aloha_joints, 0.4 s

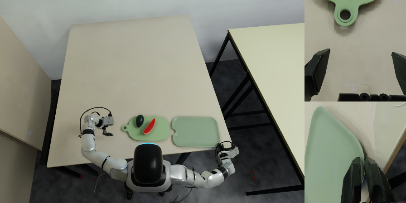R joints 10 -61 -33 50 86 54 20, 222 -441 20, 81 -3 -58, -54 -41 -73, 7. L joints -61 74 -73 38 -41 -14 -84, 279 243 82, 3 -57 -82, -100 -9 2, 81. Camera -132 -14 1154, 50 1 -87, 4 -100 1
[-1.069, 1.288, -1.270, 0.670, -0.718, -0.247, -1.465, 0.99, 0.180, -1.066, -0.574, 0.874, 1.496, 0.948, 0.352, 0.09]

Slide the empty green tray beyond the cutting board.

[-1.069, 1.288, -1.270, 0.670, -0.718, -0.247, -1.465, 1.00, -0.033, -0.858, -0.643, 0.648, 1.623, 0.792, -0.225, 0.00]
